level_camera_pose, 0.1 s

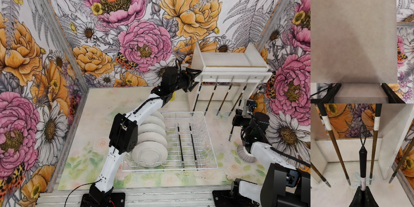R 437 680 521, 5 28 96, 100 3 -6, 6. L 215 536 634, 89 1 46, 1 -100 1, 59. Camera 868, -1 76 65, 100 1 0
R609670380505528596600503494006 L554634408589501546501400501059

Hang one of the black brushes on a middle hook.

R613658384502497600600501498000 L554634408589501546501400501047
